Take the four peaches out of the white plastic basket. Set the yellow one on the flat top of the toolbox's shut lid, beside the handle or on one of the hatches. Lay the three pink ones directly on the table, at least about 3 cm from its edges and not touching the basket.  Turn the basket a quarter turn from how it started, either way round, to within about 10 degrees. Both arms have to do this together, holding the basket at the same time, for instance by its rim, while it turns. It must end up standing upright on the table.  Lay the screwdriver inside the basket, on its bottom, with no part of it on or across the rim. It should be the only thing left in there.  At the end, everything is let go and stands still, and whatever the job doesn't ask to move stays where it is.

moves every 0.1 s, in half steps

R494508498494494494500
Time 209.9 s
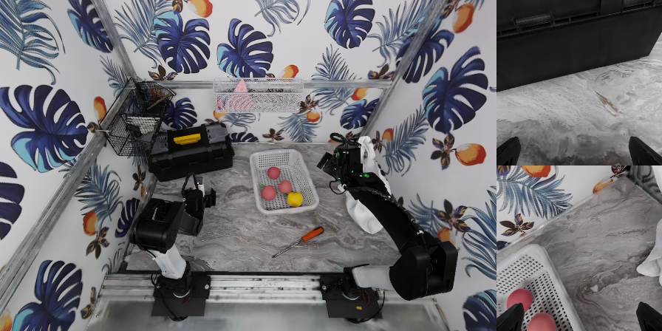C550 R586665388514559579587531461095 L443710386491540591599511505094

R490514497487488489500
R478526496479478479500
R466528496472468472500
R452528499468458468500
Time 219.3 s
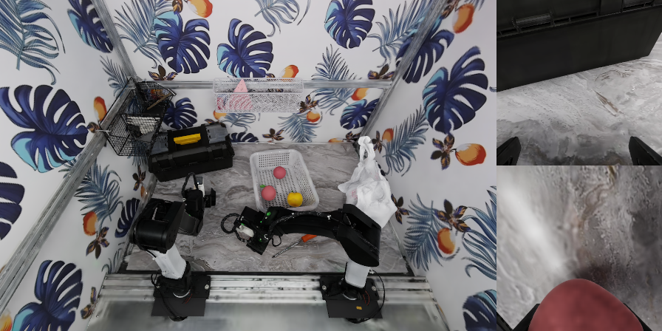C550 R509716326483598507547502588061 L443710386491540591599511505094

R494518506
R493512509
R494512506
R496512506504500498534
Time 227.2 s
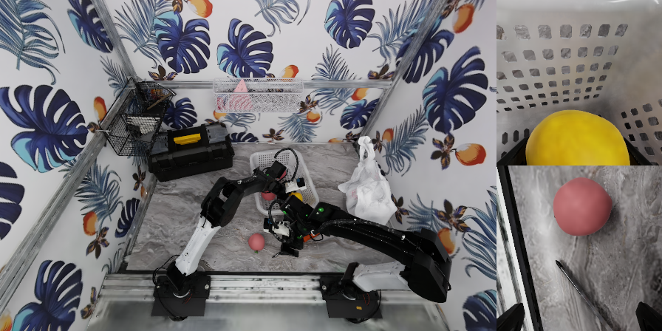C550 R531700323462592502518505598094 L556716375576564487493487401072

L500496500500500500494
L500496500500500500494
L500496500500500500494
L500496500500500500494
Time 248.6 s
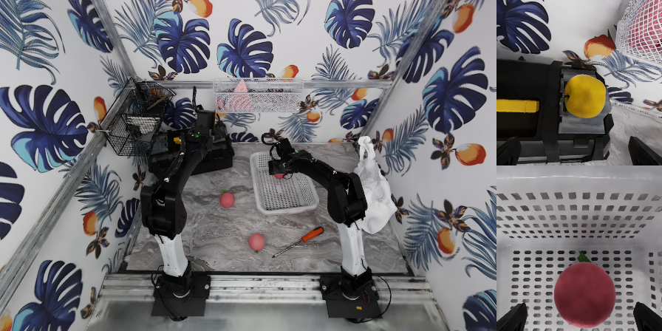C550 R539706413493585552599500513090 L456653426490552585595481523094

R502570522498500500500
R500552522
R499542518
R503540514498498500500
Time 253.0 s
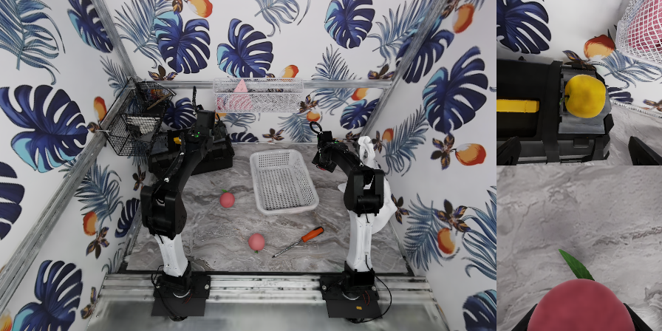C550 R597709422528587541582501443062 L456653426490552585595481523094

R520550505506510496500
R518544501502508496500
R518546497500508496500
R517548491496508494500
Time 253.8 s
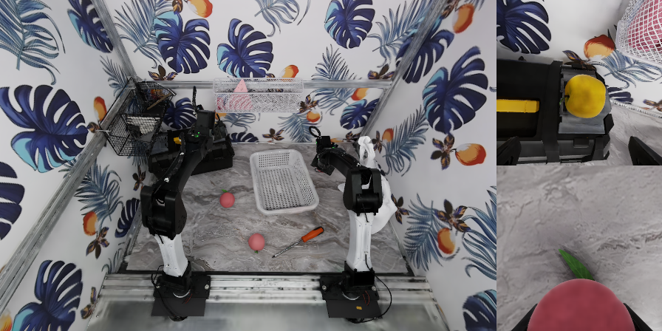C550 R597715424528585544581503442062 L456653426490552585595481523094

R517526487494506494533
R517526485494506494519
R517526485494506494500
R515526485494506496500
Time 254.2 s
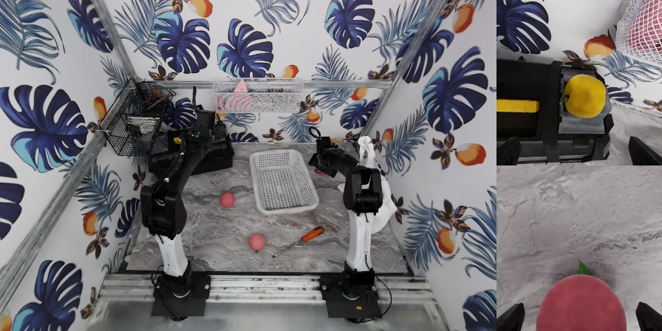C550 R598715423529585543581502441094 L456653426490552585595481523094

R509518489496504496500
R504508496
R500500500
R498496502
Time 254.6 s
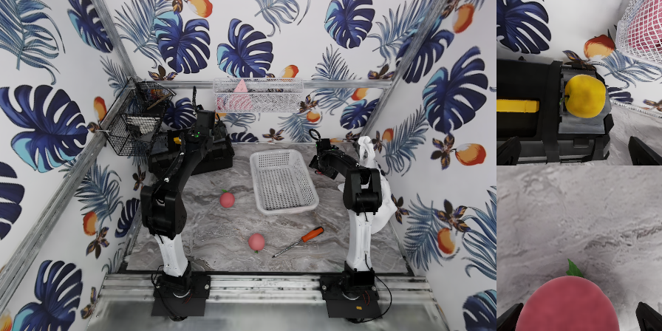C550 R600718422532586541579499439094 L456653426490552585595481523094

R498498500
R496498500
hold
R498496500
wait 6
R496488494496496500500 L505506492498498502500
R493480488492490501500 L513512481496496504500
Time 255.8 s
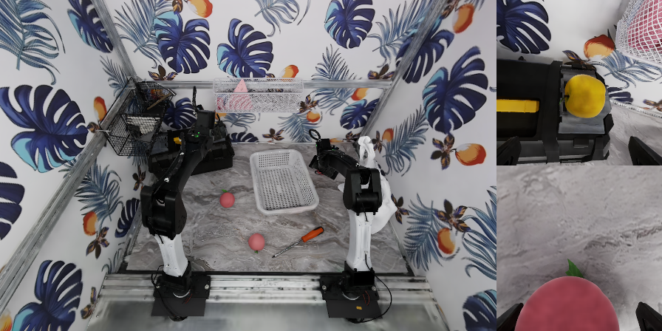C550 R600718422532586540580499439094 L456653426490552585596481523094

R489464483490484503500 L533530456492496507500
R485444483490478503500 L549544432487494511500
R479418485490472505500 L562544412487494513495
R475392488492470505500 L565528403489492513495
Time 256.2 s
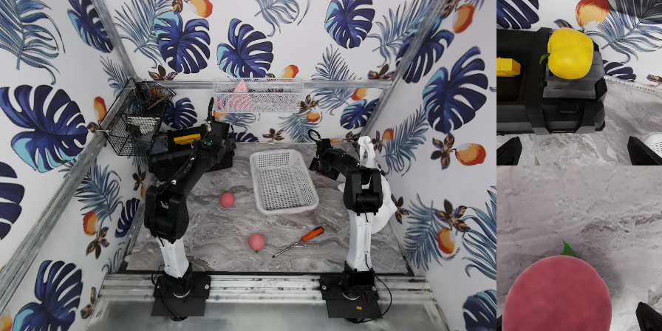C550 R599717418529589535584494447094 L468664417489559580597489522091

R471376488494466506500 L561524398489490513494
R467374480492462507500 L555528398489490515494
R458382475490458507500 L553540396485488515494
R452390471488456507500 L551546394483488517494
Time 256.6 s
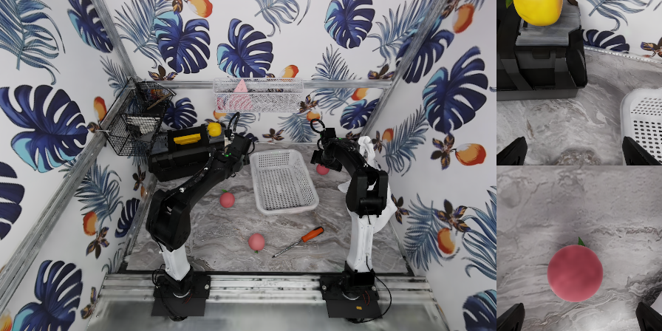C550 R596701418522591536592493460094 L483671402486564576598496521083

R444398472489456509495 L551546394483488517494
R432404473491456509495 L547550395483488517494
R414418478493456509494 L545558397481488519494
R403434483493456509494 L545568399477490522494
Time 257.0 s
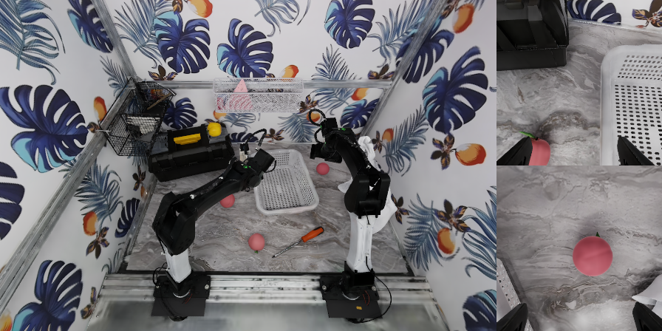C550 R588688417513592538597495478087 L496677386484569570598502520074

R397460489493454509494 L549574400478490524494
R398488497492454507494 L553562404480492523495
R408522498488458507494 L545540421487492519495
R418536502490460507494 L532528438491494517500
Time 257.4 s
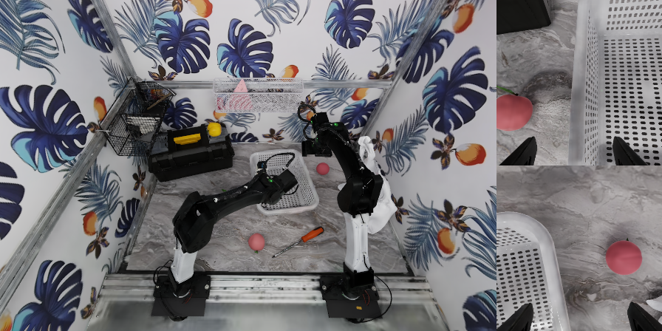C550 R574684418504592539600496498079 L510688371481575563598511517067

R440542498490466507494 L511516457495494516500
R458540497494470506494 L504510472497494514500
R472532498496480504494 L493502484499494514500
R478520500498486504494 L485498491501494512500
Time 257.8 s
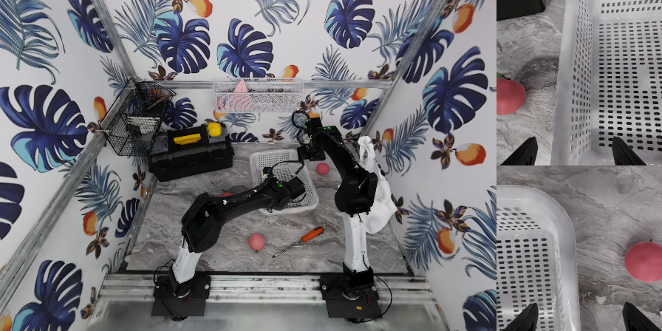C550 R570691416500594534600496508070 L514690367479577561598513517066

R478496506502490506494 L482496495501496512500
R478492506502492506495 L480494497503496512500
R480492501502492506500 L482494497503498512500
R480492501502492506500 L482494497503498512500
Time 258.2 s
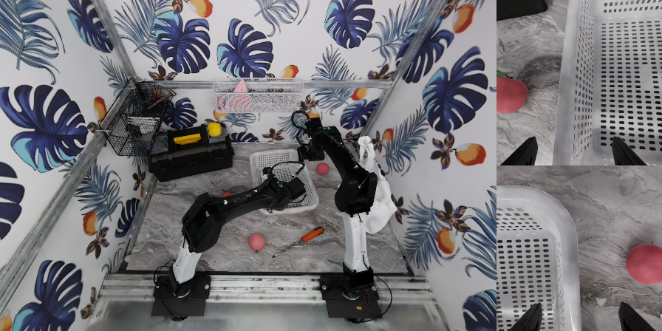C550 R569691417499594535599497510065 L513690367477576561597514518066

R482492503502494506500 L484496499503498510500
R488494503502496504500 L490496499501498508500
R494494502 L494498500
R498494502
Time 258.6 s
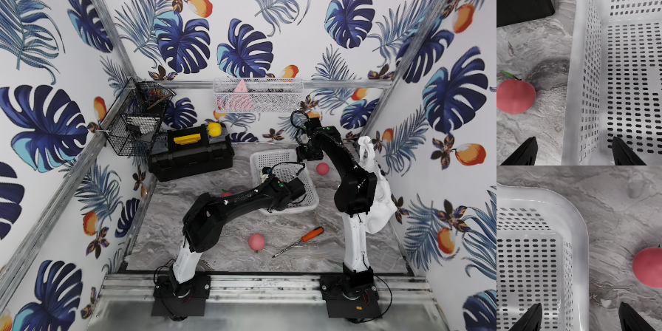C550 R567691417497594535599499512065 L512690367474575561596518519066

R500496502
R500496502
R500496502
hold
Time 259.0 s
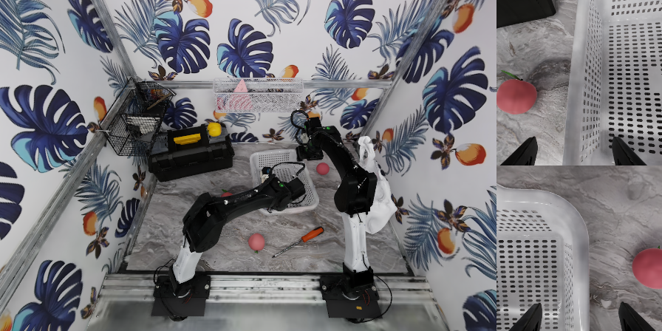C550 R567690417496593536599499513065 L511690367473575561596518519066

hold
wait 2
R501516508 L501518508502502498500
R499530516504500502500 L501536516502502496500
R499544516 L495548518
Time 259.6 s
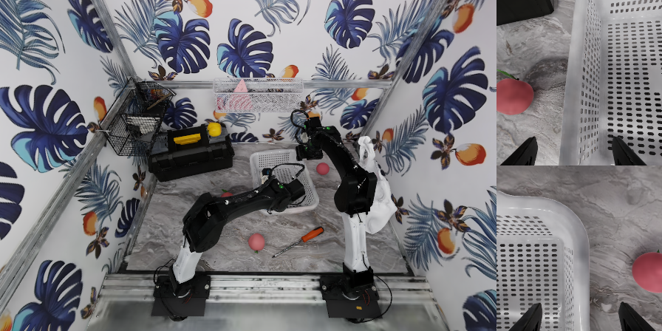C550 R567691419496593538599499513065 L512692367474575561597518519066

R501560510498500500500 L493548519
R502552506 L491542521
R500542506 L491536519500500498500
R502542502 L493530515
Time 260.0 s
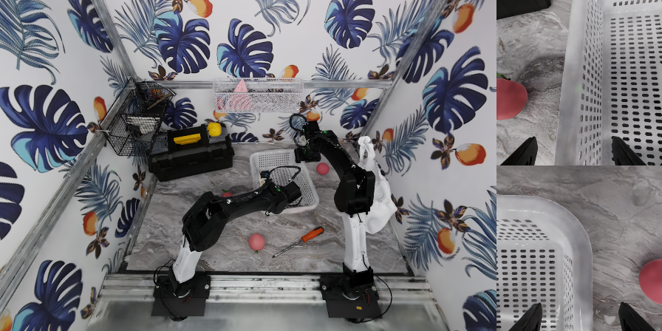C550 R567696420496592538599499513065 L511698369474574562597517519066

R504542496494500498500 L493526511498500500500
R504532496494500498495 L491522509498500502495
R504528496494500498495 L492516507498500502495
R506530494494500498494 L492514505498500502494
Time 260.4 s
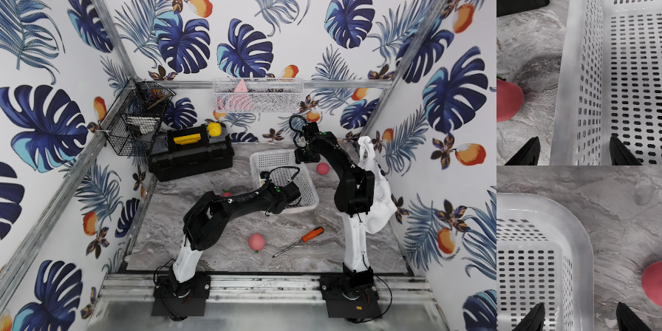C550 R567697420496592539599499513060 L511700370474574562597517520061

R506530494494500498494 L492512505498500502494
R506530494492500499494 L492510503498500502494
R505528492492500499494 L492510503498500502494
R505526492492500499494 L492508503498500500494
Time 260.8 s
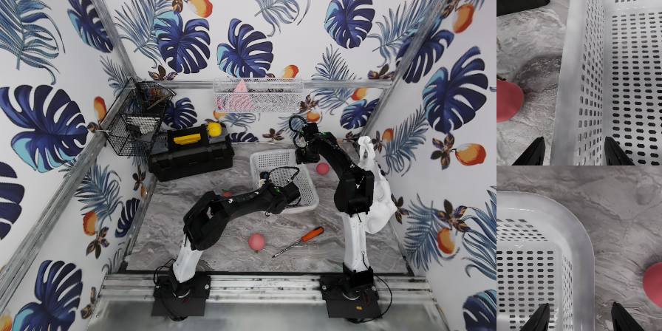C550 R567698420496592538599499513053 L510700370474574562596517520053

R505522492494500498494 L494506502498502500494
R504514494496500500494 L498502502498502500494
R504508498498500500494 L502498500500502498494
R502500502500500500494 L504496500500500498494
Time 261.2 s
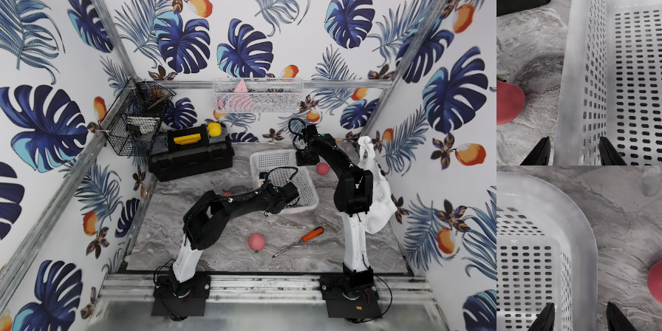C550 R567701419496593536599499513043 L509701370473574561596519519043

R500498502500500500494 L504496498500500498494
R498498502500500500494 L502496498500500498494
R500496502502500500494 L502496498500500498494
R500492502502500500494 L502496498500500498494
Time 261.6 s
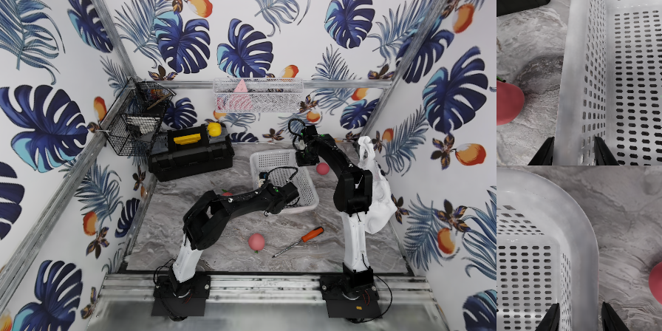C550 R567702419496594535599499513035 L509701370473574561596519519035

R500492502502500502494 L502496498500500498494
R500492502502500502494 L502496498500500498494
R498492502502500500494 L502496498500500498494
R498492502502500500494 L502496500500500498494
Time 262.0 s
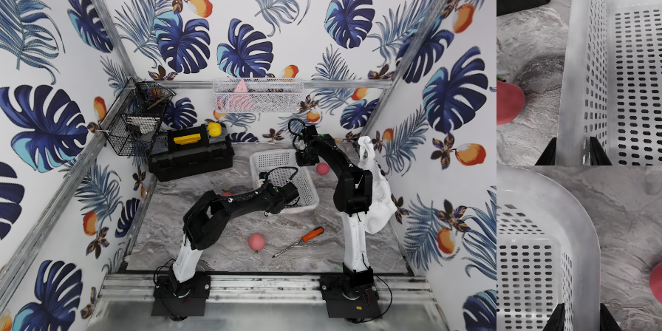C550 R567702419496594535599499513026 L509702370473574561596519519028

R500492502502500500494 L502496500500500498494
R502492504502500500494 L502496500500500498495
R502492502502500500494 L498496498500500500494
R500492502502500500494 L498498498500500500495
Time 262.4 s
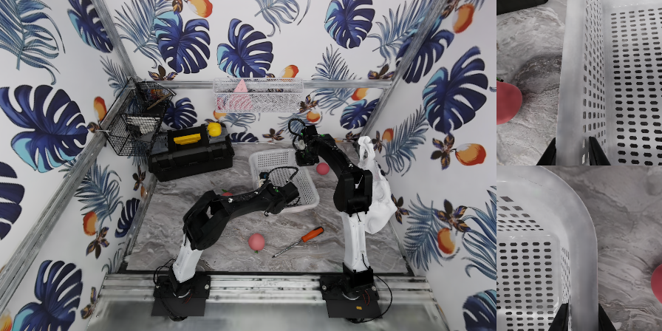C550 R566702419495594535599500514021 L510702370474575561597518519026

R500494502502500500495 L498496498500500500495
R502484500502502500495 L496488500500500500507
R504476498502504500507 L494480502500502500500
R513472487502514500500 L489474511500512502500
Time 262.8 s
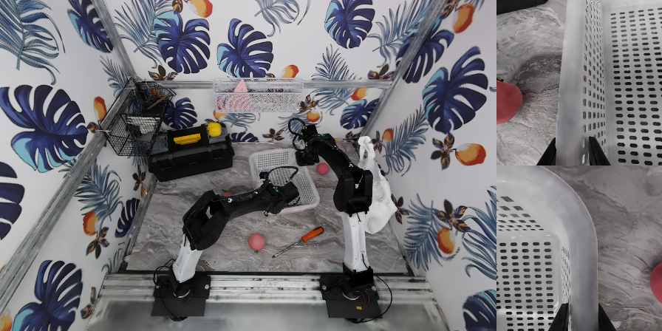C550 R566701419495594535599500514021 L510701370475575561597517518026

R522470476502524500500 L483472521500522502500
R535474459502538500500 L476476536502536502500
R544472445504548498500 L475480550504546502500
R550472438506556496500 L480484562506552502500
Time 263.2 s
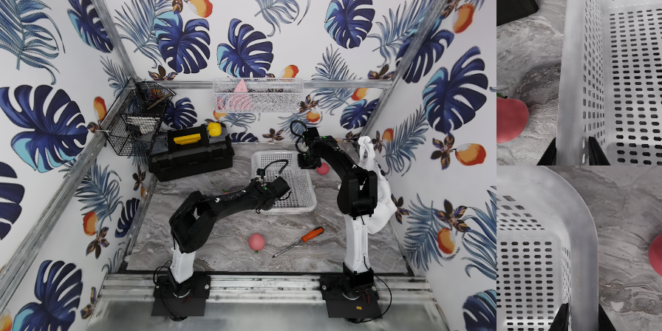C550 R569701412499595532600502499021 L505699373485577562598517502026

R552474438508560495500 L487486571508556501500
R548476437508562495500 L493488577510556503500
R543478433506562496500 L495490579512558503500
R537478431506562496500 L499488578512558503500
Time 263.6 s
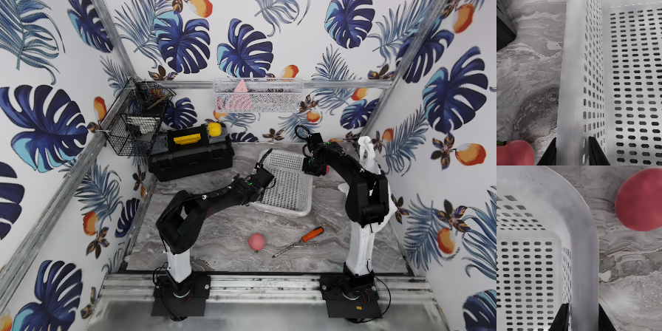C550 R575701403508595531596501473021 L503699382503578563596516476026

R535478427506564496500 L501488578512558503500
R529480422506564496500 L505486576512558503500
R525482420506564494500 L511488575512558503500
R520486418504564494500 L521490577512560503500
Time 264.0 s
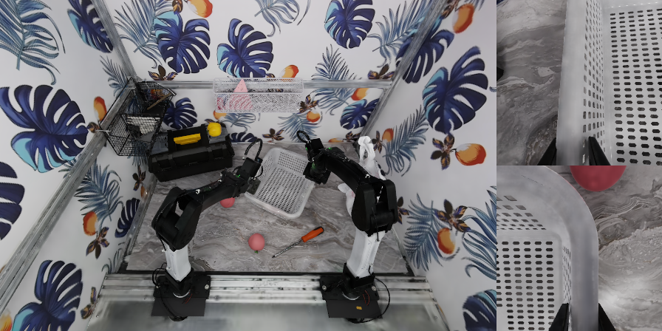C550 R576700392515595528585502448021 L501698391520577560586516451026

R520488416503566492500 L530492580512560501500
R516488415501566492500 L538494580512560501500
R510490413501568492500 L541492575512562501500
R504490414502568494500 L547492573512562499500
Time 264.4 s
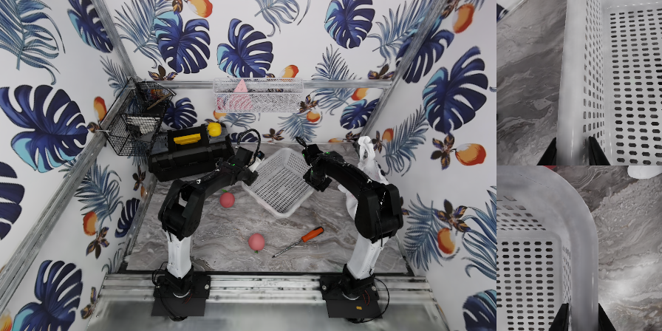C550 R576699384522595524571501429021 L504698400534577554572516432026

R498492410502568494500 L553492567512562499500
R492494410500566494500 L558494562512562499500
R488494409500566494500 L560496558512560499500
R482496411500566494500 L564496556512560499500
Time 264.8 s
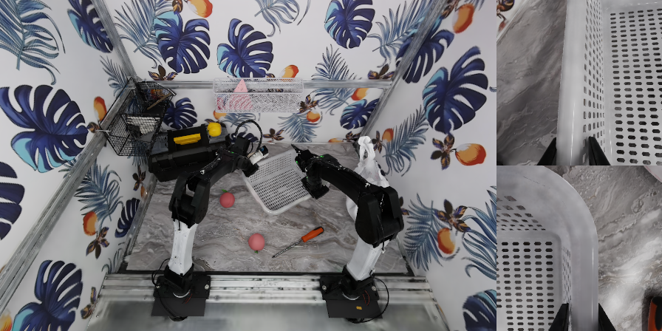C550 R573699373530594516545501411021 L509697411549577541547516413026

R478498411498566496500 L570498549512560497500
R479506421498560496500 L565506540510554497500
R481512429496552498500 L560514530510546497500
R488518445496538498500 L545522517508532497500
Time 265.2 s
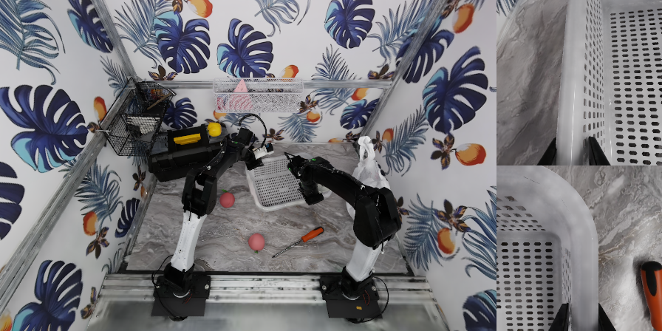C550 R569699365534594510524501403021 L515697417557576530528517405026

R493524458496528498500 L533528512508520497500
R498522468496520500500 L523524508508512499500
R502516476496516500500 L521518511508508499500
R505512482496514498500 L521514513508508497500
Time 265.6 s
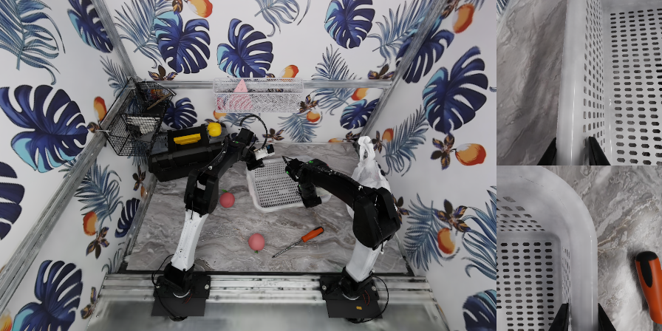C550 R568700362534594507518501402021 L516699417559576527522517404026

R505512482496512498500 L521512513508506497500
R505510482498512498500 L521512513508506497500
R505510484498512498500 L521512513508506497500
R507510485498510498500 L519510513508506497500
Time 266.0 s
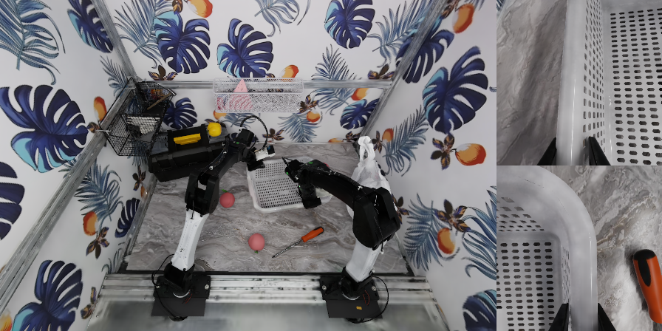C550 R568701362534594506516500401021 L517700417560576526521516403026

R505504490498506498500 L515502515510504499500
R504502494 L509496513510502499500
R502500494 L505494512508500499500
R502500496 L503494510506498500500
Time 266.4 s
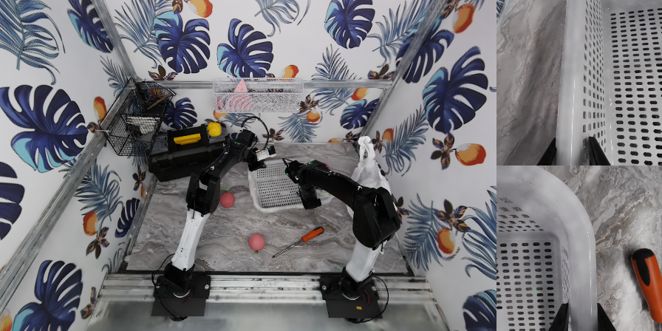C550 R568702361534594505512501401021 L519701417561575525518518403026

R502500496 L501496508
R502500494 L500496506
R502500494 L500498506
R502500494 L498498506
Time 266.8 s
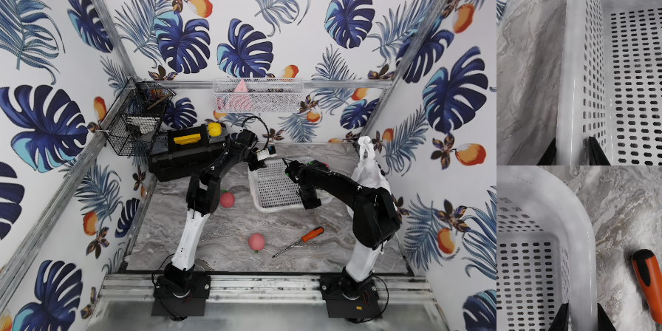C550 R568702361535594505512501401021 L520701418562574526518519403026

R500500494 L498500504
R500500494 L496500504
R500500494 L496500504
R500500496 L496500504
